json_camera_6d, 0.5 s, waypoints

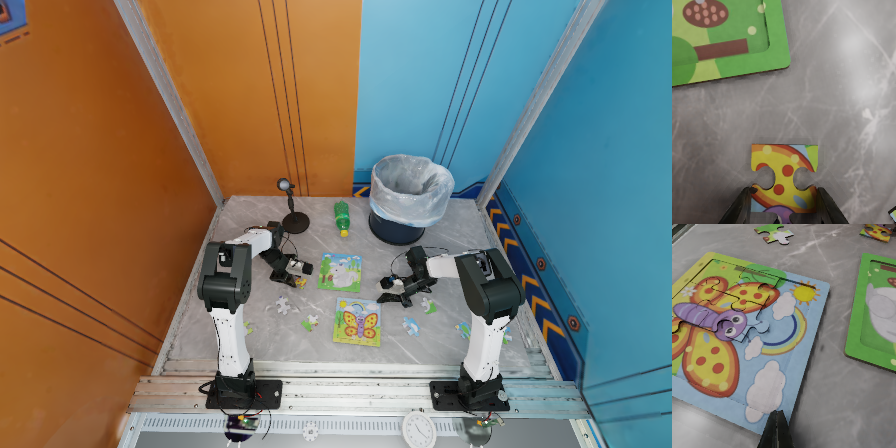R 149 257 926, -79 51 32, -23 -75 62, 0. L -143 199 982, 42 66 62, -28 74 -61, 39. Camera 897, -1 -64 -77
{"right": {"position": [0.149, 0.257, 0.926], "rotation": [-0.561, -0.418, -0.714, -0.231, -0.749, 0.621], "gripper": 0.000}, "left": {"position": [-0.143, 0.199, 0.982], "rotation": [0.865, -0.083, -0.496, -0.278, 0.743, -0.609], "gripper": 0.039}}

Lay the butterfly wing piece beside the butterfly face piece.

{"right": {"position": [0.156, 0.268, 0.933], "rotation": [-0.616, -0.399, -0.679, -0.230, -0.733, 0.640], "gripper": 0.000}, "left": {"position": [-0.138, 0.175, 0.945], "rotation": [0.871, -0.066, -0.487, -0.270, 0.765, -0.585], "gripper": 0.035}}
